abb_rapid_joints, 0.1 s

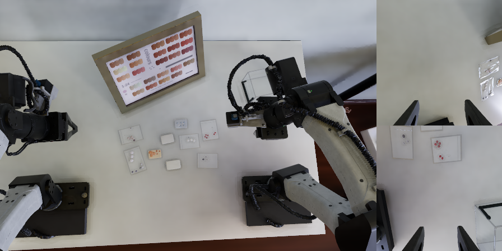R joints 15 66 47 -68 -10 -77, 164 -238 112, 1 17 -99, 100 3 1, 41. L joints 3 61 36 -59 18 1, 169 265 84, 12 -31 -94, -1 -95 31, 57. Camera 2 1 867, 21 -8 -97, -4 -100 7
T_ROB_R: MoveAbsJ [14.6,66.3,47.2,-68.2,-9.5,-77.0], vmax, fine, tool0;
T_ROB_R: g_MoveTo 40.7;
T_ROB_L: MoveAbsJ [2.9,61.0,36.4,-58.9,18.5,1.3], vmax, fine, tool0;
T_ROB_L: g_MoveTo 57.2;

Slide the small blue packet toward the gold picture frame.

T_ROB_R: MoveAbsJ [14.5,67.0,47.2,-68.4,-9.6,-77.0], vmax, fine, tool0;
T_ROB_L: g_MoveTo 57.0;
